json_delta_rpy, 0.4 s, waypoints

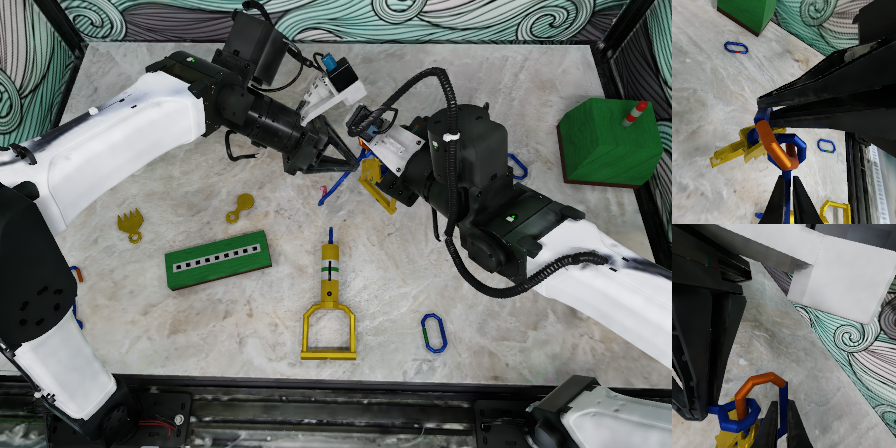R 356 -67 214, 77 46 -43, 63 -57 52, 6. L 331 -20 190, -11 -83 -55, -87 -19 45, 6. Camera -2 -18 698, 42 3 -91, 2 -100 -2

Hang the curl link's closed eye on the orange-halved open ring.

{"right": {"position": {"x": 7.3, "y": 7.3, "z": -3.2}, "rotation": {"roll": 2.9, "pitch": 12.6, "yaw": 11.9}, "grip": 0.00}, "left": {"position": {"x": -3.8, "y": 7.8, "z": 13.5}, "rotation": {"roll": 5.8, "pitch": 12.0, "yaw": 12.3}, "grip": 0.00}}
